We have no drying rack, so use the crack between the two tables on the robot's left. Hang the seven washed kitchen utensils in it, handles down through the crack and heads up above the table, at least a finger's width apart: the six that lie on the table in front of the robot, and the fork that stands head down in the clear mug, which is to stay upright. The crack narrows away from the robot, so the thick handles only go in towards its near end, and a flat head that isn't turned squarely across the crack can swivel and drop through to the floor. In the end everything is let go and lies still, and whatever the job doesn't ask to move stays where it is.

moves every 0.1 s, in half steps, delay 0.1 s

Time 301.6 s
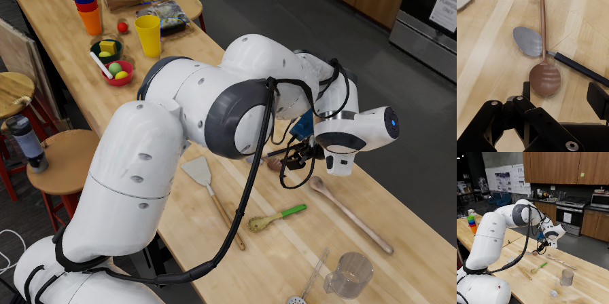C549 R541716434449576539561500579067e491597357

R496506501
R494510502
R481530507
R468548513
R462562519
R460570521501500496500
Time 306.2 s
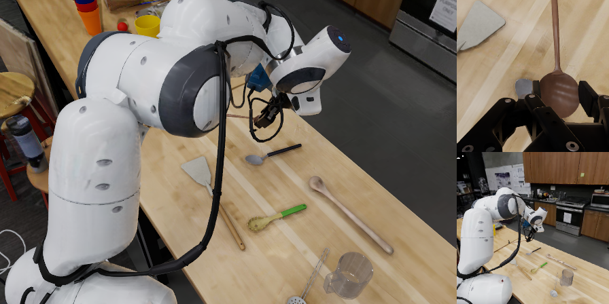C549 R516688450464591518538496593048e471582353

R386418568472452435490
R383446581476450428490
R382476592483446420490
R382494602492446415490
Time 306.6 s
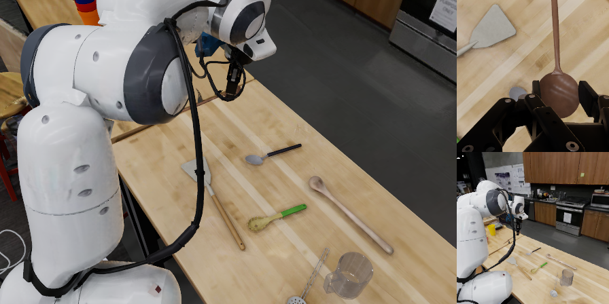C549 R495676461494600502508498600048e458578351

R382508608500444415490
R384516614506444415490
R387518617515444415490
R388516621523444415490
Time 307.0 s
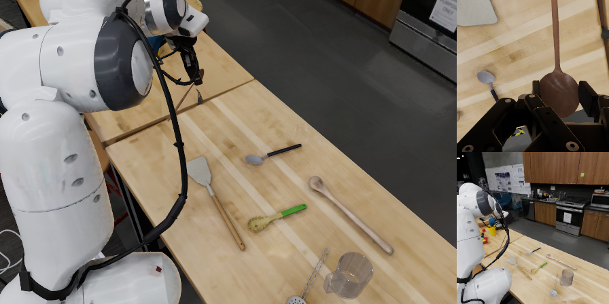C549 R472677475533594509475499597048e444580354

R397510617527448422490
R403504609531450430490
R436510585525464448490
R466516567521476463490
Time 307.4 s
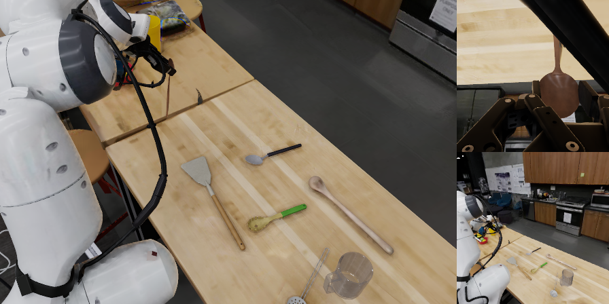C549 R453680489556576534449500586048e432585358

R496516547515488477490
R514512536510496485490
R518502528507500488490
R515494525506502490490
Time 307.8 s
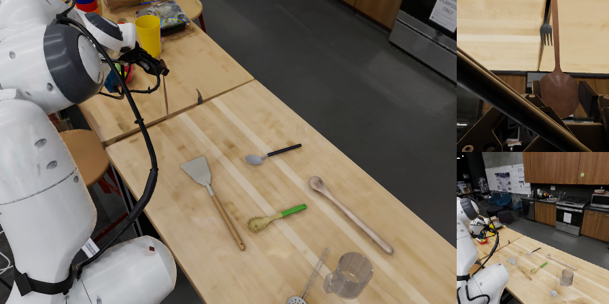C549 R452683491558571539444500583048e428588359

R513492524506502492490
R511490524506502492490
R511492524506502492490
R510492522506502492490
R510494520506502492490
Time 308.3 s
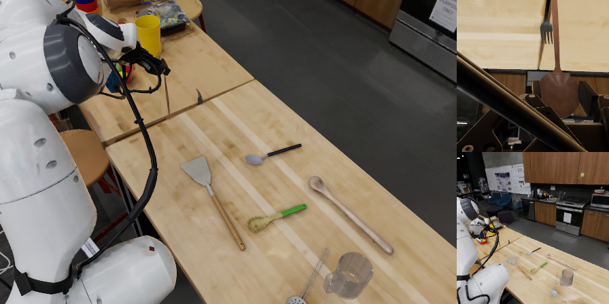C549 R452682493559570540444500583048e428589360

R506498515502502493490
R502500508
hold
R501498498
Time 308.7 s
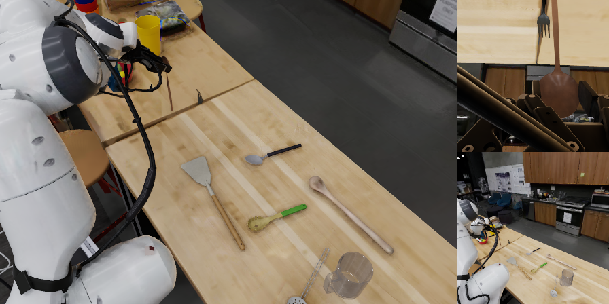C549 R453683495561568541444500583048e427590361

R503496495
R504496493
R502498493
R500498494
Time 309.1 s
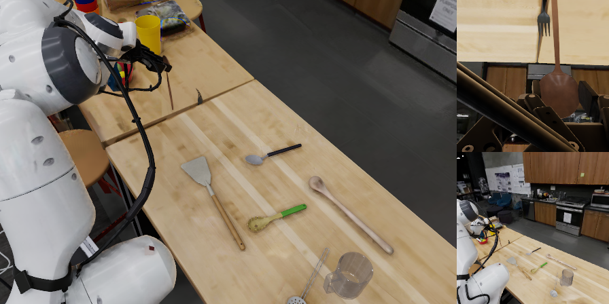C549 R453682495562567541445500583048e426591362

R500500494
R499498496
R499498496
R499498496
R499500496
R499502496501498502490
R499506498
R500512500
R500520500
R499526502501498504490
R499532502
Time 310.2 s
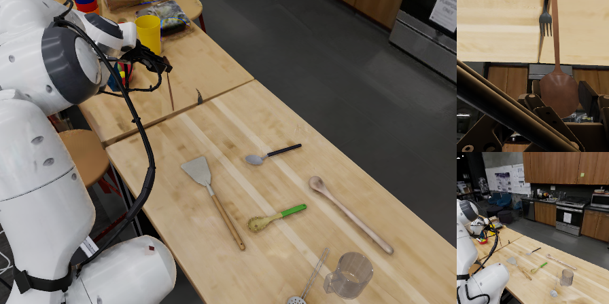C549 R453683495562567540445501583048e426591362

R497538505
R496544509
R497550513
R501558520
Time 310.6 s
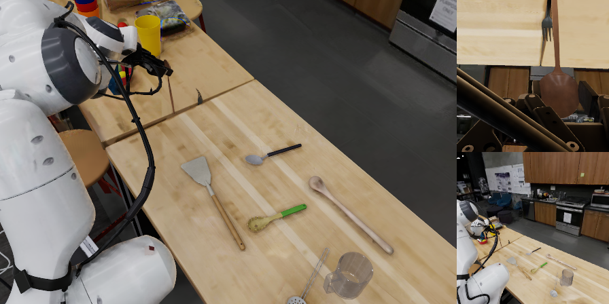C549 R453686494562568539445501584048e426592363

R507566525505496503490
R513574534505496503490
R521578540505496503490
R526584545
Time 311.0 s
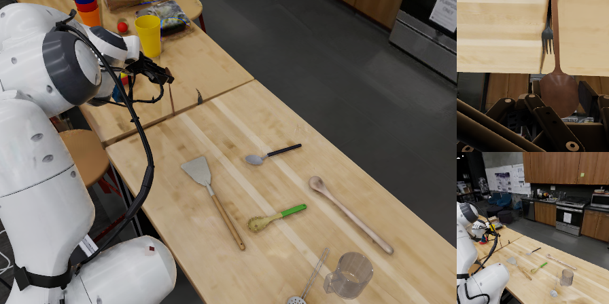C549 R454694494562568539445501584048e425596366

R529588548
R532592549
R532594549
R532596549
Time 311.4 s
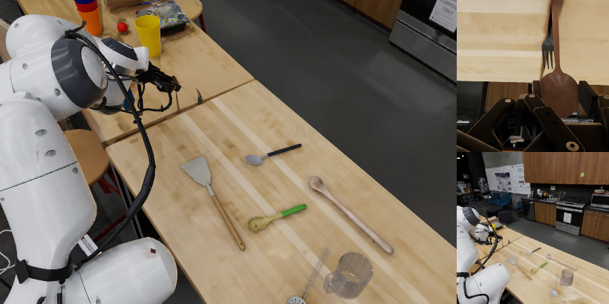C549 R459705498562568540445501584048e425603371

R531596547
R528592542
R524588537
R518576528503498505490
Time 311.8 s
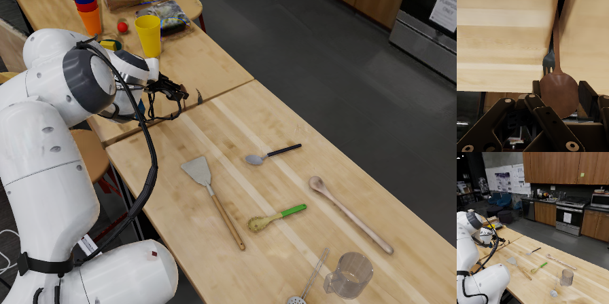C549 R464716501563567540445502584048e426611376

R512568522503498505490
R509558516503498505490
R505552511503498505490
R505542511503498505490
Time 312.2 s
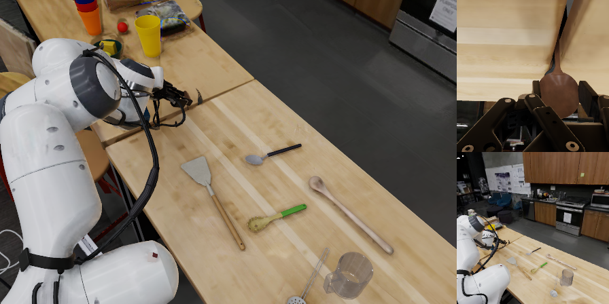C549 R465723502563567540445501584048e426616378

R505534511503498505490
R506526513503496505490
R506522513503496503490
R507520512503496503490
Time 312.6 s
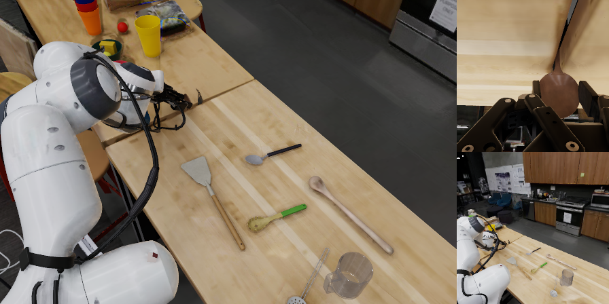C549 R465725502563567540446501584048e426618379

R506520513
R506518513
R503512510
R500506508
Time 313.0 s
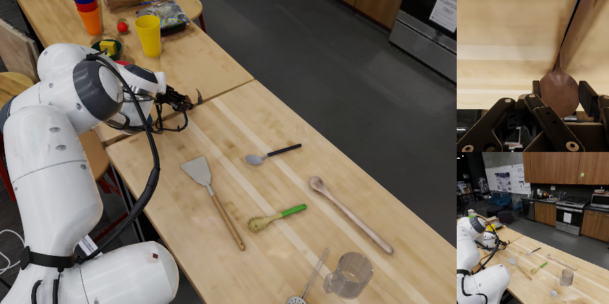C549 R466727503561568541444500583048e427619379

hold
hold
hold
hold
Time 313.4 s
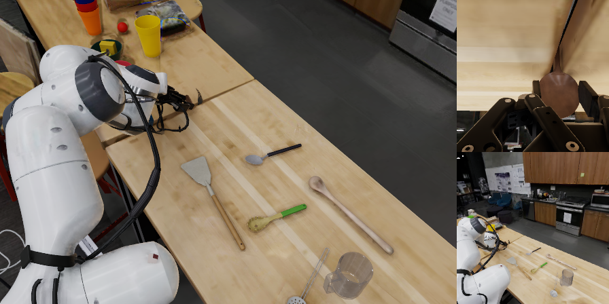C549 R466727504561567542444499583048e427620380

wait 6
R499498496498502501540
R499498496498502501540
R499498496498502501540
R499500496498502501533
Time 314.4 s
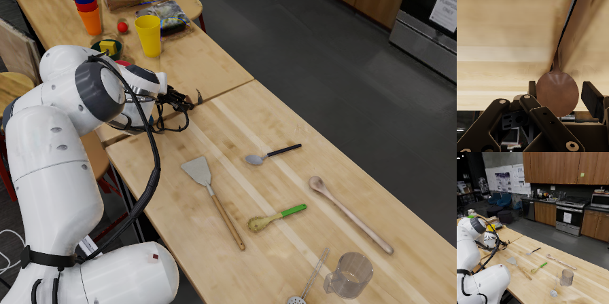C549 R466727504561567542444499583065e427620380

R499500496498502501524
R501500496498502501514
R501500496
R503498495
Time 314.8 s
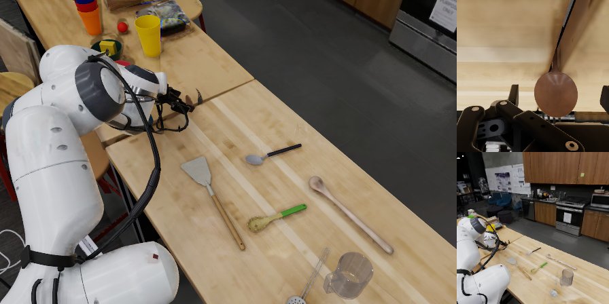C549 R465727504561567542444499583089e427620380

R501498498
hold
hold
hold
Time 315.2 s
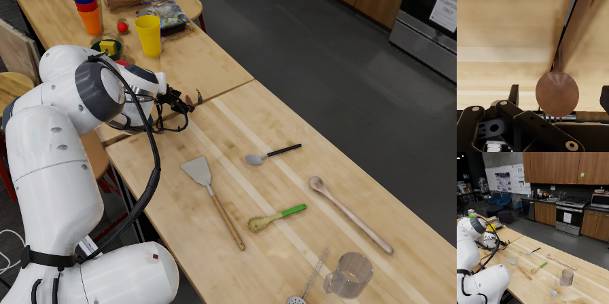C549 R466727503561567541445499583089e427620380

hold
hold
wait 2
R497500497
R494498493
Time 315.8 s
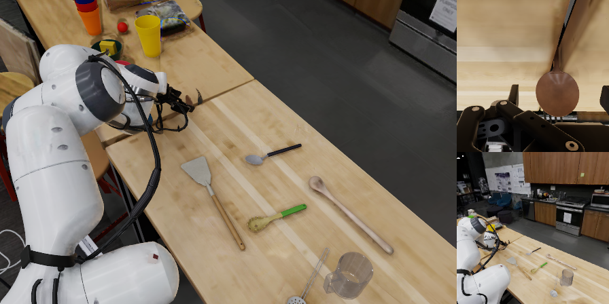C549 R466727503561568541445499584089e427620380

R479490485
R467482476
R453470463
R441458452
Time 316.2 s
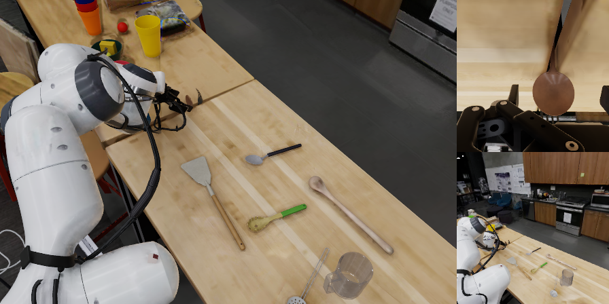C549 R462726503560568541444499583089e426617378

R443446443499496502500
R450436439495492505500
R479440437486478518500
R504450437476464527500
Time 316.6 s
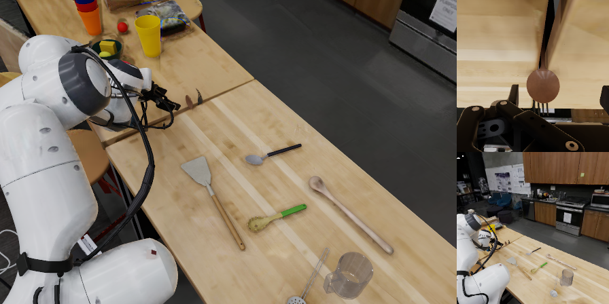C549 R453719497557571541442500581089e426609374

R525468437469452537500
R537482438462444543500
R542488439461440541472
R536492441462436537472
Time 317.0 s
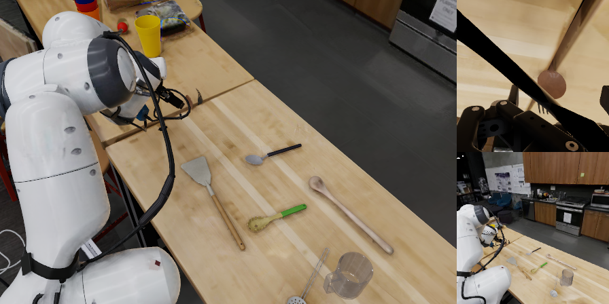C549 R458715490534587537424502565086e442597370

R534496441463432531476
R533500439461428525486
R542506433459420517500
R548508431458416513500
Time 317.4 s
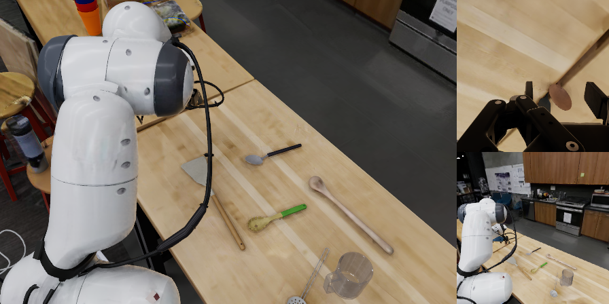C549 R465713483509596525406500534062e462592366

R556510429462410506500
R561512434466406503500
R565514435471404500500
R568516436474404497500
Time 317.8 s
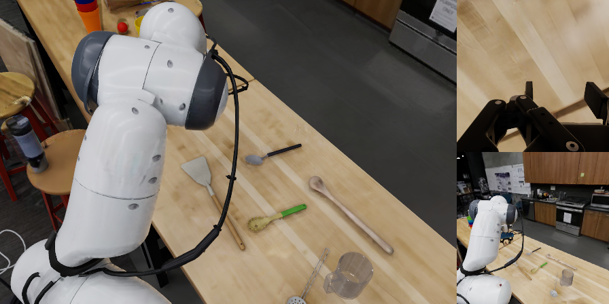C549 R473712472499600508401500485062e473591362

R570518438480402493500
R574518437481402491500
R580518435481402484500
R583516432482402480500
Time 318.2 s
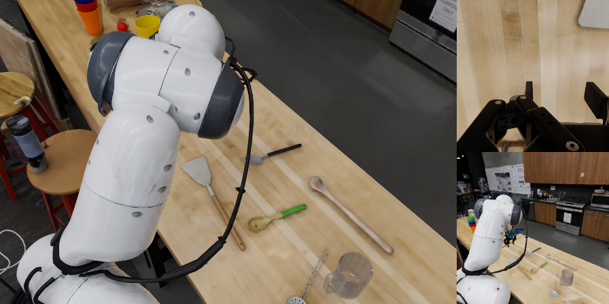C549 R483712463499600498422498438062e478591359

R583514430483402474500
R580512427483404467500
R577508425485408459500
R577506425485410452500
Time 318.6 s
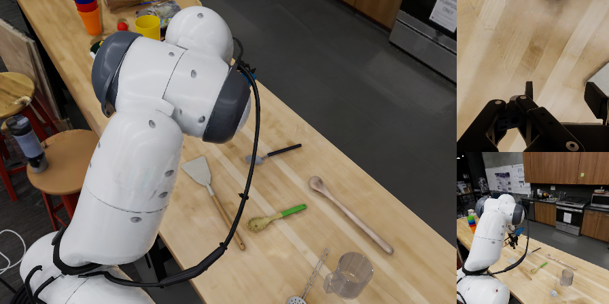C549 R494713455515599493462499407062e479589356

R576502430491414444500
R574502435499416440500
R564502439506420436500
R553500442510424437500
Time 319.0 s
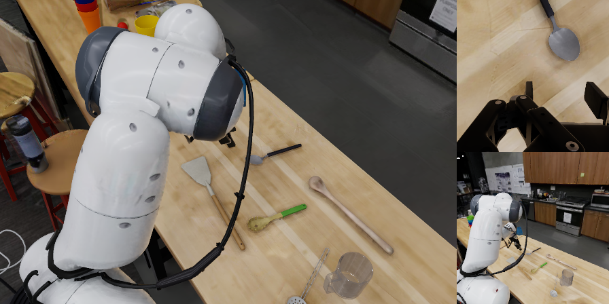C549 R506713446545589501507498400062e476584352

R538498448517438446500
R527498453519448456500
R511500464517466471500
R501502473514478484500
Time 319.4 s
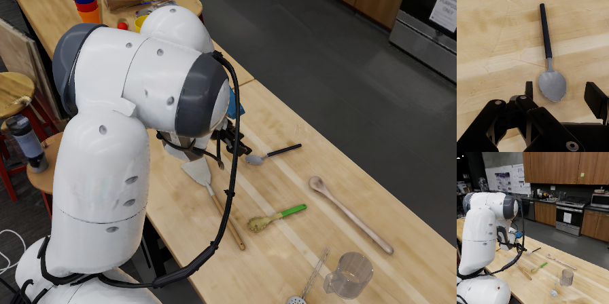C549 R513713441566572522536496407062e472580349

R491504484512490497500
R489504490511496501500
R490506494509498504500
R490508494508500506500
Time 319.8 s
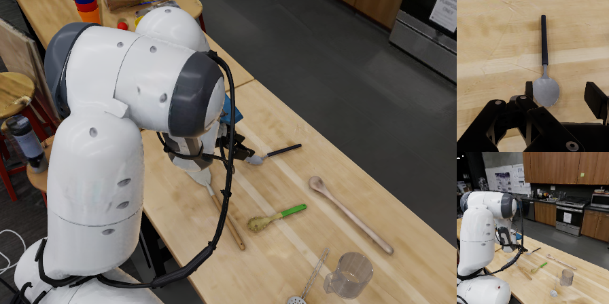C549 R514712439568569527541496409062e471578347

R490510492508500506500
R490512492508500506500
R490510492506500507500
R493508496505502505500
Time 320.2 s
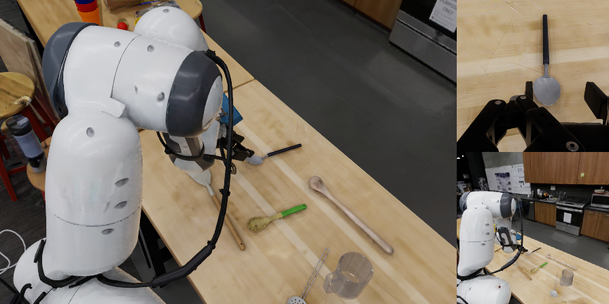C549 R513713439566569529541498409062e470578347

R496502499
hold
hold
hold
